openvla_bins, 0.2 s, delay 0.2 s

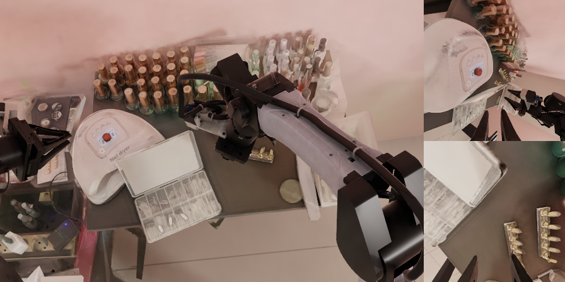R 37 15 815, -19 33 93, 38 -84 38, 34. L -277 -4 737, 64 -25 72, 39 -70 -59, 12. Camera 823, 0 -45 -89

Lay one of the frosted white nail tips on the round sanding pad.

114 146 122 124 132 136 93 128 128 128 128 128 128 34
